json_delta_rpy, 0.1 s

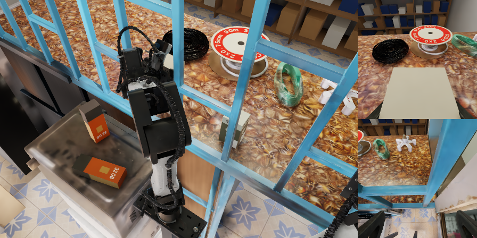R 188 -218 325, 83 -2 -55, -2 -100 0, 94. L 341 410 211, 94 -1 -34, -1 -100 -2, 68. Camera -231 -22 828, 52 36 -78, 57 -82 0

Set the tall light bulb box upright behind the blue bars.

{"left": {"position": {"x": -0.1, "y": 0.1, "z": 0.3}, "grip": 0.68}}
